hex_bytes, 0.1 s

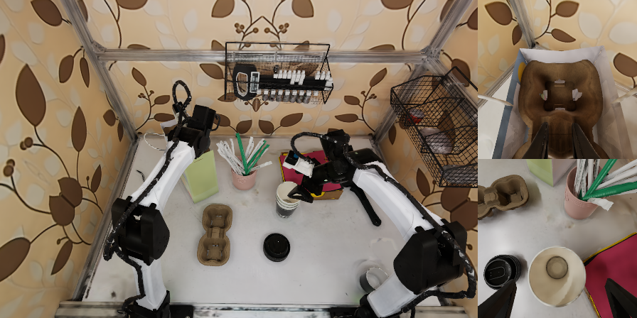R 181 687 446, -58 78 23, 37 0 93, 94. L -184 629 593, -41 62 66, 85 1 52, 24. Camera 887, 0 78 62, 100 0 0

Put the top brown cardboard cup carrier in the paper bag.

8008008007FB8078010007F580080A800800800C7A
